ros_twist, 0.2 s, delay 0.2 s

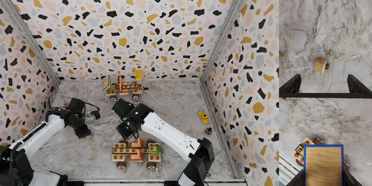R 225 -29 206, 24 25 -94, 66 -75 -4, 63. L 285 221 112, 24 -7 -97, -86 -48 -18, 77. Camera -118 -107 907, 63 2 -77, 0 -100 -3

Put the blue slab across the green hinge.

right_twist: {linear: {x: -0.114, y: -0.202, z: -0.053}, angular: {x: 0.15, y: -0.29, z: -0.99}}
right_gripper: {position: 0.022}
left_twist: {linear: {x: 0.000, y: 0.000, z: 0.000}, angular: {x: 0.00, y: 0.00, z: 0.00}}
left_gripper: {position: 0.077}
